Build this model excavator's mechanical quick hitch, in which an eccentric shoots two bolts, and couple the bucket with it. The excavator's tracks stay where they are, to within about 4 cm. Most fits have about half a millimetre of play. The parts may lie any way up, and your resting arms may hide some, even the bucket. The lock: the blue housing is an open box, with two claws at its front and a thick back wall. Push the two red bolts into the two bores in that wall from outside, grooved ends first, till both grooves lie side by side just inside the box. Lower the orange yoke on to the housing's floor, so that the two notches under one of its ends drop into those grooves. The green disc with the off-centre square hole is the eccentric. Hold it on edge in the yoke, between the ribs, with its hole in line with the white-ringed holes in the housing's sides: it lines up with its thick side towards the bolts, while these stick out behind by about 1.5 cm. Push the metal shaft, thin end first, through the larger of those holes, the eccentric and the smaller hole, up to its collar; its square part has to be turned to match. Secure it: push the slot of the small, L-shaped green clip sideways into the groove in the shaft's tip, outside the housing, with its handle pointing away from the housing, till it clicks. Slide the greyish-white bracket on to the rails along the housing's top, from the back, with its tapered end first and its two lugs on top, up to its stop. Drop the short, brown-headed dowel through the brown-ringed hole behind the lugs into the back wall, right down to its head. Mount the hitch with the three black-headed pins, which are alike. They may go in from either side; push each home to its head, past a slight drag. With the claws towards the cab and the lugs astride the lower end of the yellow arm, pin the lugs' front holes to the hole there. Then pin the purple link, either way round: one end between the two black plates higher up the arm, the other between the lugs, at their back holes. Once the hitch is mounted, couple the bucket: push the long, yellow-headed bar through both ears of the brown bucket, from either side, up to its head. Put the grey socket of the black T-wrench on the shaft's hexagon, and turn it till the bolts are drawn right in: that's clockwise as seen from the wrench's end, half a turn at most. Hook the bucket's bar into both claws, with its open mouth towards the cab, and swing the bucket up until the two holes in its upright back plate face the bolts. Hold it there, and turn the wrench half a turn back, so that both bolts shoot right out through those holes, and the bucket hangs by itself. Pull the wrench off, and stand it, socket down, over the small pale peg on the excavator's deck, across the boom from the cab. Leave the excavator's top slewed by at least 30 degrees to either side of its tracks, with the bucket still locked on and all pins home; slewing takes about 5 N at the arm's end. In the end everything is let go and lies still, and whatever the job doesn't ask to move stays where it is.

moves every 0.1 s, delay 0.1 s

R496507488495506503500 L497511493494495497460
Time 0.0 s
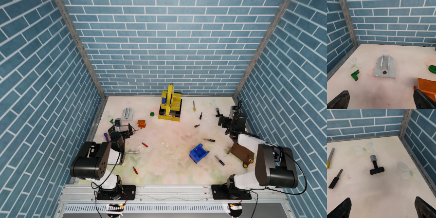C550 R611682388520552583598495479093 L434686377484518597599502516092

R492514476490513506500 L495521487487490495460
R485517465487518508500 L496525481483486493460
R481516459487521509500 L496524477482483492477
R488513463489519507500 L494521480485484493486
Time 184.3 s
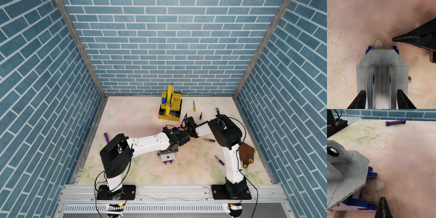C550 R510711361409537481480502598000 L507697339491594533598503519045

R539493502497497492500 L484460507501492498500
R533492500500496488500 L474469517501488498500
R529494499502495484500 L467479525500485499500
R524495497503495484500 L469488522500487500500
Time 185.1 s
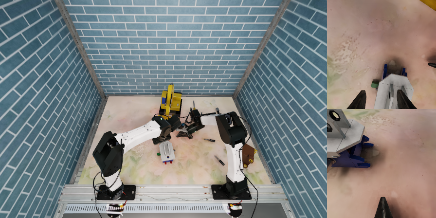C550 R525711368422559479475501597000 L494686351486594532591500541045

R531491506507496477534 L487510506500495500500
R535490510508495474523 L491509503500497500500
R538489512509495472500 L495506501
R539488511509495471500 L498503499
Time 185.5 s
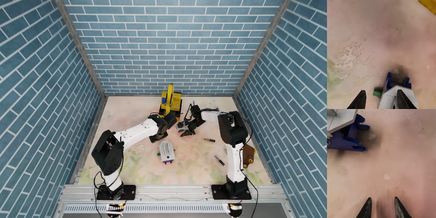C550 R531711373436575482471498596034 L491688354485594531589499546045

R539489509509494471500 L499503498
R540489508508494470500 L498503498
R540488509509494470500 L498503498
R539487510509495471500 L498502498
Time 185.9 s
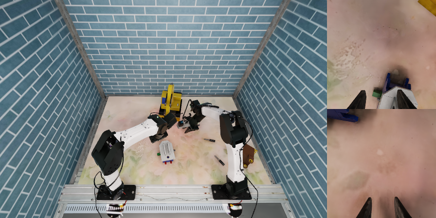C550 R540710379457590489466496594034 L491689355485594531589499546045

R538489508508495471500
R536488508508494471500
R534488508508494472500
R527491503504496478500
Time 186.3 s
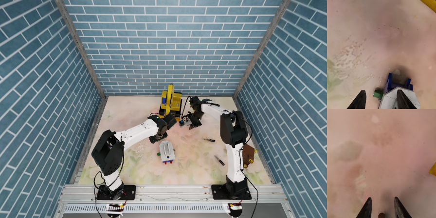C550 R548708384481598498462495592034 L490689354484594531589500546045

R526493501503496479500
R525495501502496481500
R524497501502496481500
R520499498501497485500
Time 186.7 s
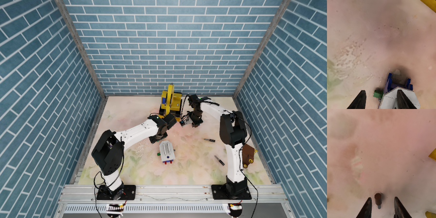C550 R554705388497600505458495591034 L490690354484594531589500546045

R518500497500497486500
R517500497499497487500
R516500498499497487500
R516500498500497487500
